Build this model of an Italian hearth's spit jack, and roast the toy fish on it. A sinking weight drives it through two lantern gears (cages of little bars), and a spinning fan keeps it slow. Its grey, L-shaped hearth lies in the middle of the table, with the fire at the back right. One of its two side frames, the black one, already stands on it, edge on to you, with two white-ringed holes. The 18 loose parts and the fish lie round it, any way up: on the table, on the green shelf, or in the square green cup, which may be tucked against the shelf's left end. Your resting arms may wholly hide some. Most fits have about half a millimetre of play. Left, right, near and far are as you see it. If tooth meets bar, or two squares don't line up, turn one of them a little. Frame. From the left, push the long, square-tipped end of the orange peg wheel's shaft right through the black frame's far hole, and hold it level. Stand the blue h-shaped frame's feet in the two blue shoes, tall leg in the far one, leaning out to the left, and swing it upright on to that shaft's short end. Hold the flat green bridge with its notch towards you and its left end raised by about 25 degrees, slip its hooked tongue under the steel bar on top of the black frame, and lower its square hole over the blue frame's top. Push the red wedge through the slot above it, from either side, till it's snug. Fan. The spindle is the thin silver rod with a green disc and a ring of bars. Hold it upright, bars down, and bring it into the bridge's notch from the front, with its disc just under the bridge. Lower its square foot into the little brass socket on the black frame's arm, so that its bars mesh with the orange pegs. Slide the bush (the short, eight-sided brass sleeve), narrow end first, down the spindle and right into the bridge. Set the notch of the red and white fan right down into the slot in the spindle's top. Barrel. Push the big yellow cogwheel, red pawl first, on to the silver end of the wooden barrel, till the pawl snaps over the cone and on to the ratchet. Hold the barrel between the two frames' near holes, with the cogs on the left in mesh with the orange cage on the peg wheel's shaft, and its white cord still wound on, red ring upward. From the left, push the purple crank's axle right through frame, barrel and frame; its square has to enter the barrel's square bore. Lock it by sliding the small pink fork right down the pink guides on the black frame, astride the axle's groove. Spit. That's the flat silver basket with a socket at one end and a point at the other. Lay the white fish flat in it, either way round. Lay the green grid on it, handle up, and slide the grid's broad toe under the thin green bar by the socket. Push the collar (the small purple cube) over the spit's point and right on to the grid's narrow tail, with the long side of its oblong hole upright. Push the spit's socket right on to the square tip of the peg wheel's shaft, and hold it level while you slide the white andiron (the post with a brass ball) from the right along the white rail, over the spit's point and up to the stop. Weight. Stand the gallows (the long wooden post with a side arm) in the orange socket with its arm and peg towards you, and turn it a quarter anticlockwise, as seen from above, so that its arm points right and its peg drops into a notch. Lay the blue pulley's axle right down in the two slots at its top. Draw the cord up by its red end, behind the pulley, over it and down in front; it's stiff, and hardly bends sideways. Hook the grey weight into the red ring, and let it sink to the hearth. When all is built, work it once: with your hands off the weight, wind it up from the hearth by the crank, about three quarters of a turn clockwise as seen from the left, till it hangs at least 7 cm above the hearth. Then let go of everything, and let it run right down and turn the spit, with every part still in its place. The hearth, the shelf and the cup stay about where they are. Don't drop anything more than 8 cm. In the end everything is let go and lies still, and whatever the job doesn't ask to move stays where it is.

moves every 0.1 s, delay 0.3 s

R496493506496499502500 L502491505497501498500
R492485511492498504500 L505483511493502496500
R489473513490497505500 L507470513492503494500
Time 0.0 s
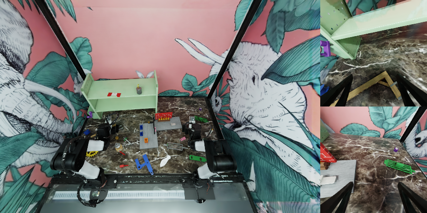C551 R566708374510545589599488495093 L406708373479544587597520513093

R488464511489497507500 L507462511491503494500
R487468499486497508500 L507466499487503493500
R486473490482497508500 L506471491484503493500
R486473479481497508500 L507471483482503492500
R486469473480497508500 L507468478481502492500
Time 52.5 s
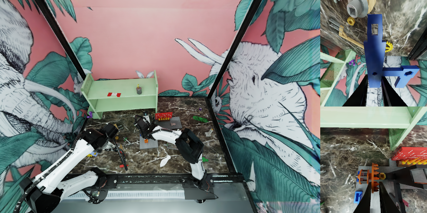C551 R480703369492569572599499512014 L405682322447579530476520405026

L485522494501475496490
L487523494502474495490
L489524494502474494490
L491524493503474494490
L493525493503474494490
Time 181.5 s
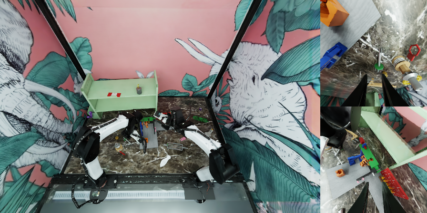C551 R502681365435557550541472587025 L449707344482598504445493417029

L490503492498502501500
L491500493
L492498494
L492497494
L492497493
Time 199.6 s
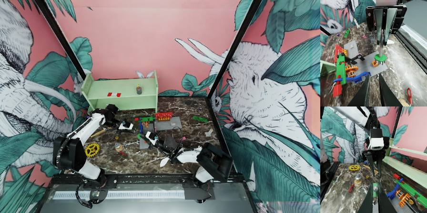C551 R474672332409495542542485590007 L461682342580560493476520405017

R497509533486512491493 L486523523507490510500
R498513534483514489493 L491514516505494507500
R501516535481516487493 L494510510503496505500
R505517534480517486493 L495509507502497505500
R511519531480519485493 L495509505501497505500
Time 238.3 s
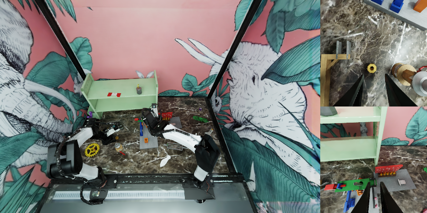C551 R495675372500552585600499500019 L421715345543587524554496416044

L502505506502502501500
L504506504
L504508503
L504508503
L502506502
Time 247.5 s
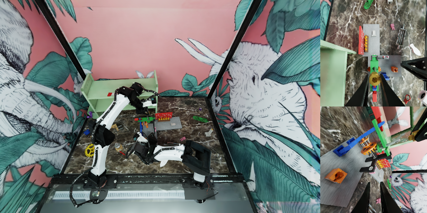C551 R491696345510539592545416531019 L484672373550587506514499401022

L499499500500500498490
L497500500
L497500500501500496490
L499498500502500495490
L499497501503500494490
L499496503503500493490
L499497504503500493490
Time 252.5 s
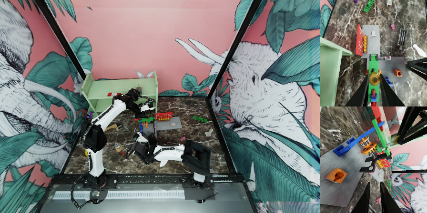C551 R491696345510539592545416531019 L483680372558581508513500401022

L502497500
L502497500
L502497500
L502497500
L502497500
L502497500
L502498500
hold
L500502499
L500502499
L500502500
L500502500
L500502501
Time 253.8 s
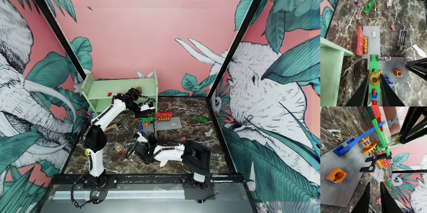C551 R491696345510539592545416531019 L483679372559581508513501401022

L500502501
L500502500
L500502501
L500503500
L500502501
L500502501
L500502501
L500502500
L500502500
L500502501
L500502501
L500502501
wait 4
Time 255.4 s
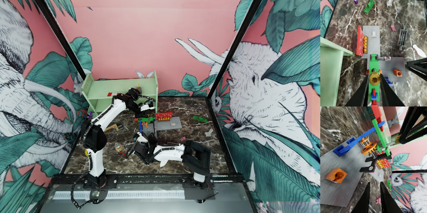C551 R491696345510539592545416531019 L483679372558581508514500401022

L501503500500500501509
L502505500500500503500
L503507501500500504500
L504508501499500505500
L504509499498500506500
L503508498498500506500
L502511498498500505500
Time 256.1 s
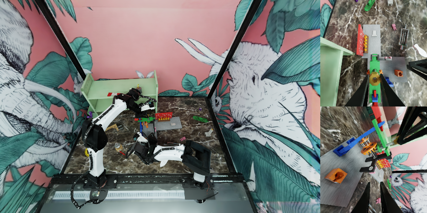C551 R491696345510539592545416531019 L483681373557582508514500401022

L501514498498500505500
L501515497498500504500
L501517497498500504500
L501521497498500504500
L500500500500500500500
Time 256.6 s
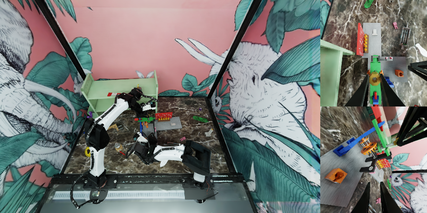C551 R491696345510539592545416531019 L484681374554584508514501401022

hold
hold
hold
hold
L500504499
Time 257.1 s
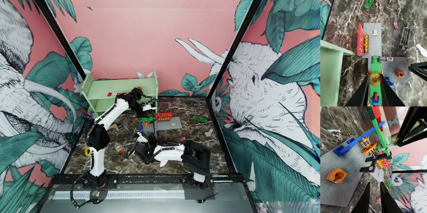C551 R491696345510539592545416531019 L484681374554584509514501401022

L500507498
L500507498
L499510498499501501500
L499513497
L499515496
L499518495498501502500
L498517495498501502500
L498517496497501503500
L497517496497500503500
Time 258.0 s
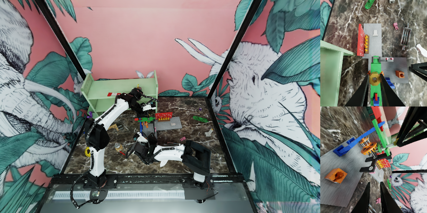C551 R491696345510539592545416531019 L485681374555583509514501401022

L497517496497500504500
L497517495497500504500
L497517496497500504500
L496517495497500504500
L496517495497500504500
L495518496497500503500
L494519496496500503500
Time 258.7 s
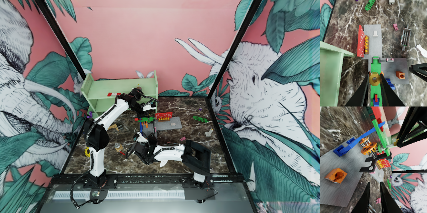C551 R491696345510539592545416531019 L485681374556583509514502401022

L494520496496501503500
L495521496496501503500
L495521495496501503500
L495521495496501503500
L495521496496501504500
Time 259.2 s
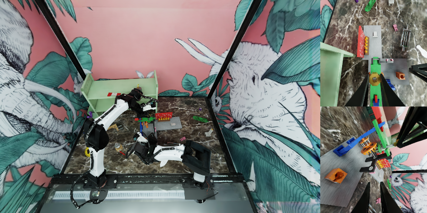C551 R491696345510539592545416531019 L486681374557582509513502401022

L495521496496501505500
L494521496496501505500
L494521496496501505500
L494521496496500505500
L495522495497500505500
L495523495497500505500
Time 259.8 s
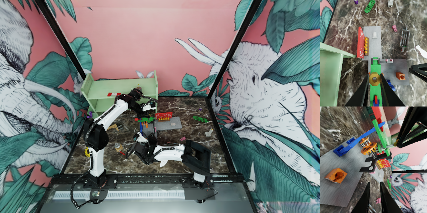C551 R491696345510539592545416531019 L486681374558581509513502401022

L495524495497500505500
L494527495496499506500
L493529495495499507500
L492530495495499507500
L491533495494499508500
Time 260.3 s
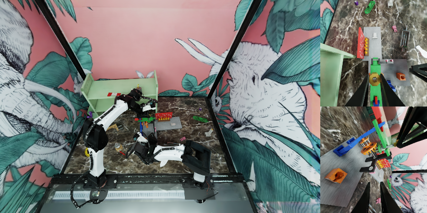C551 R491696345510539592545416531019 L486681374559580510513503401022

L491536494494499509500
L490536494493499509500
L489537494493499510500
L492523495495499507500
L492517494496499506500
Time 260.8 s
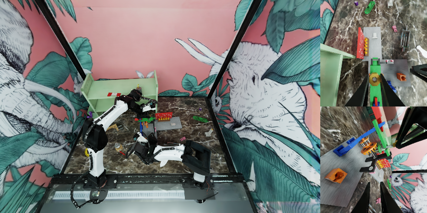C551 R491696345510539592545416531019 L485684373558581509513502401022

L492517494496500506500
L492517494496500506500
L494514495497500505500
L495511496498500504500
L496509496498500504500
L497506497499500503500
L498504498500500502500
L499502498
L498502498
L498502498
L498502498
L498502498
L498502498
L498502498
L499502498
L498502498
L498501499500500501490
L498500501
L498500501500500500514
L498500500500500500513
L498501500500500500509
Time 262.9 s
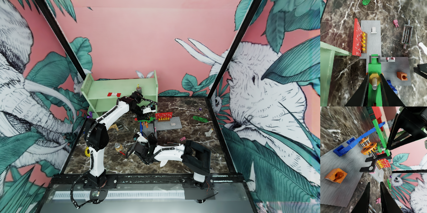C551 R491696345510539592545416531019 L485688373556583507513499401022

hold
hold
hold
L493490499
L487479498
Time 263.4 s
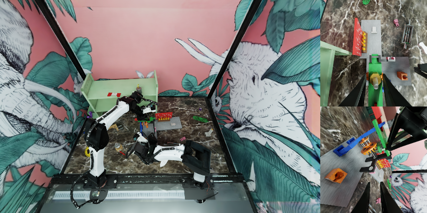C551 R491696345510539592545416531019 L485688373555583507513499401034

L480462500501498500500
L474446504502495499500
L471434508504490499495
L468431510505485499495
L467433509505480500494
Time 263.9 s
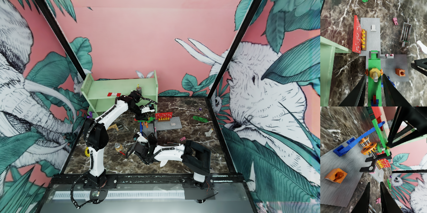C551 R491696345510539592545416531019 L481685373554584506514498401034

L466436509505477500500
L466441508505475500495
L466444509505474499500
L466449509505473498495
L467452510505472498500
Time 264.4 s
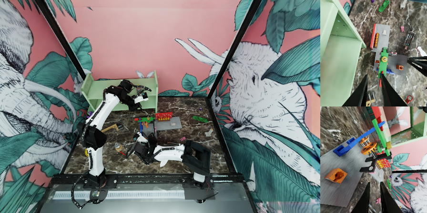C551 R491696345510539592545416531019 L471664380551583521532504405026

L467457510505472497500
L468460510506472496500
L467466511506472496494
L467465512507472495494
L467462513509471494494
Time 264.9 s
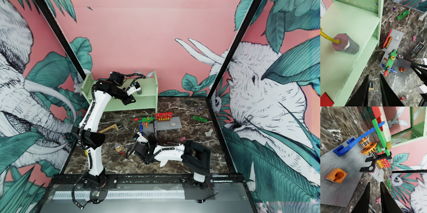C551 R491696345510539592545416531019 L460650385543581539559508420021

L468459514511471493500
L468460515512471493500
L468461516512472492500
L467466517512472492500
L467471517512471492500
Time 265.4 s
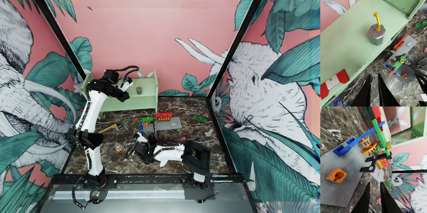C551 R491696345510539592545416531019 L449646389529581550581507442013

L467477517512471492494
L469481518512472492494
L476479516512479494500
L481481517512483495496
L486482515512487496500
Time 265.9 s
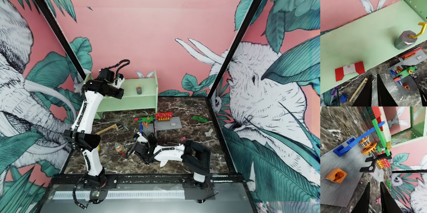C551 R491696345510539592545416531019 L439645394516579560595504470006

L487485514511489496500
L488483512511490497500
L489478511511492497500
L490477510511492497500
L490478509511493497500
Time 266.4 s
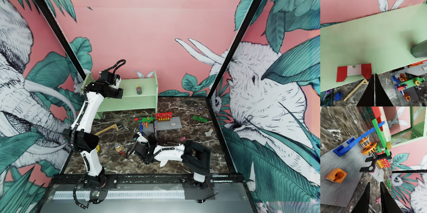C551 R491696345510539592545416531019 L434650398508578562599501485000

L490481509510493498500
L490482508510493498500
L491477507510494498500
L492476506510495498500
L492476504509496498500
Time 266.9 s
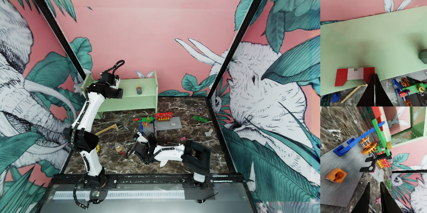C551 R491696345510539592545416531019 L432653401506577563600500490000

L493476504509496499500
L493476503509496499500
L494477503508497499500
L495478502508497499500
L496482501506498499500
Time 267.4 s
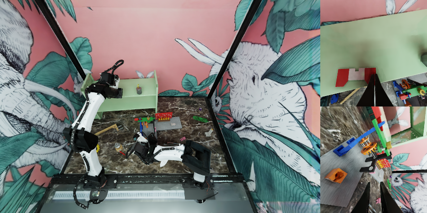C551 R491696345510539592545416531019 L432652401505576565600500492000

L498488501504499499500
L499496501
hold
hold
L501502500
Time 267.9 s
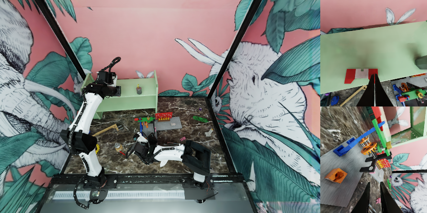C551 R491696345510539592545416531019 L430646402504571570600499495000

L501502500
L501501500
L501502501
L501502501
L501502500
L501501500
L501501500
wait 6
L500503500
L500503500
L501504503
L501506505
L501507508
L501509509
L501509510
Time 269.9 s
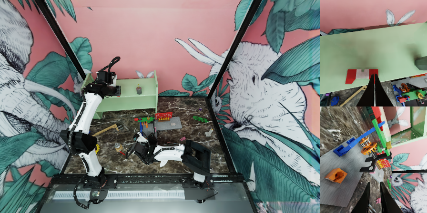C551 R491696345510539592545416531019 L430646402504570571600499495000

L501508510
L500506510
L500505510
L500505511
L500505512
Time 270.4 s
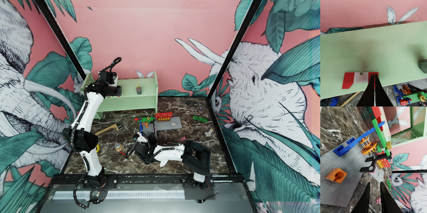C551 R491696345510539592545416531019 L430649404504572570600500495000

L501505513
L501505513
L501504513
L500504510
L500504508
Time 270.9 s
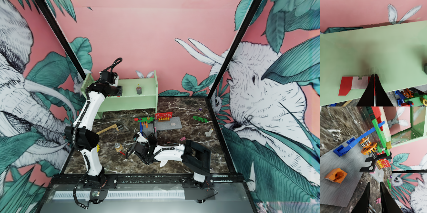C551 R491696345510539592545416531019 L430651407503572569600500496000

L500505506
L500507505
L500510504
L500510503
L501506499
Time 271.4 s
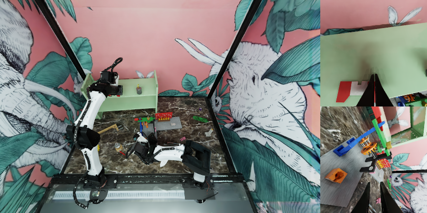C551 R491696345510539592545416531019 L430652409503571570600499496000

L500500500
L500500500
hold
hold
hold
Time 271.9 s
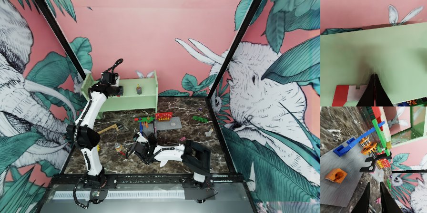C551 R491696345510539592545416531019 L431653410504571571600499496000

L500503500
L500503500
L500502500
L500503500
L500503501
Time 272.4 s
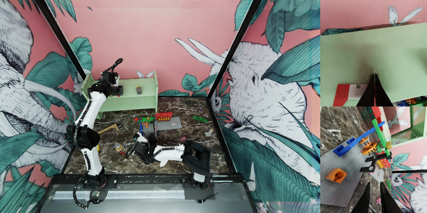C551 R491696345510539592545416531019 L431653410504571571600499496000

L501503498499500500500
L502504495497500501500
L502503495
L502503492497500501500
L502502491496500501500
L501502488495500501500
L501502486494500501500
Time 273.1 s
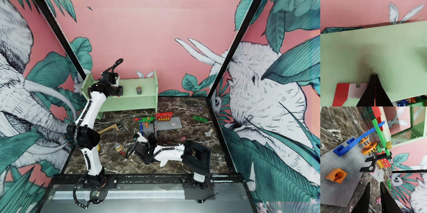C551 R491696345510539592545416531019 L430653409503572569600499496000

L501503486494500501500
L501503486494500501500
L501503489495500500500
L501503491497500500500
L502503494
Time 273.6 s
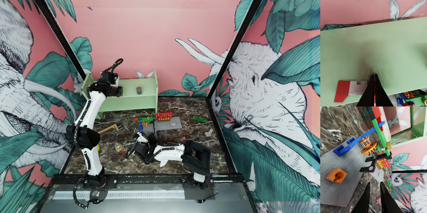C551 R491696345510539592545416531019 L430653407503575567600500496000

L502503494
L502503494
L502503494
L501503495
L501502494
L501502494
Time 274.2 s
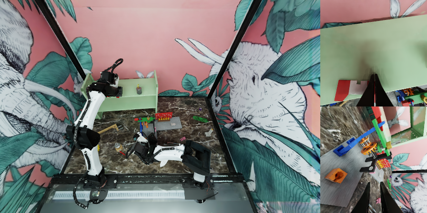C551 R491696345510539592545416531019 L430653406503575566600500496000

L501502494
L501502495
L501502496
L500502497
L500502498
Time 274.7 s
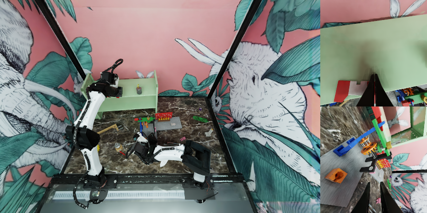C551 R491696345510539592545416531019 L430653405503576565600500495000

L500502499
hold
hold
L501486506505499499500
L502470512512499498500
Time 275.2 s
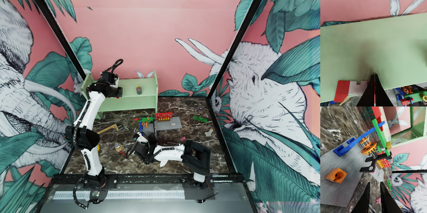C551 R491696345510539592545416531019 L430653404503576565600500496000

L502460514517497495500
L502452518522495492500
L502449515525491487514
L502449509527488484506
L502451506527486481500
L502451506528484480500
L502452507529483479500
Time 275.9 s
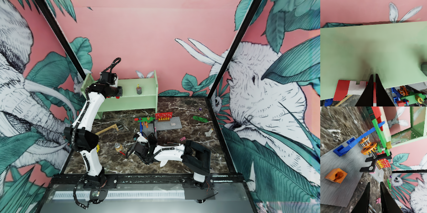C551 R491696345510539592545416531019 L431650403504571570600492502009

L502455507529483479500
L501456505529483479500
L500455504530482479500
L499455502530482478505
L499456501530481478505
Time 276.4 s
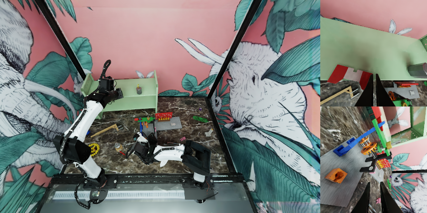C551 R491696345510539592545416531019 L433649398503559580594472517003

L498457500530481477500
L498459499529481477500
L497461498529481477500
L496461497529481477500
L495463496529481476500
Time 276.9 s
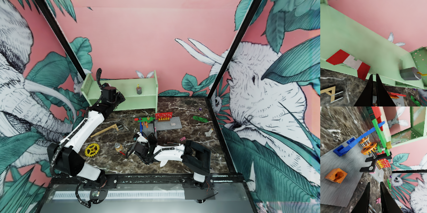C551 R491696345510539592545416531019 L435649394498547588584452527005

L494465495529481476500
L493467495529480476500
L493468495528480476500
L492470495528480475505
L491471494528480475505
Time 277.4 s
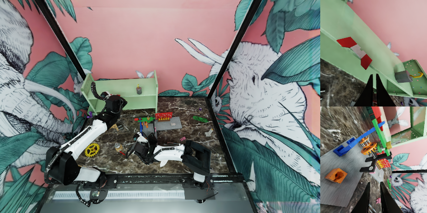C551 R491696345510539592545416531019 L437651389488532594566432532005

L490475494527480474500
L490478495527481474500
L490483498526481474500
L490490500524481475500
L491493501522482476500
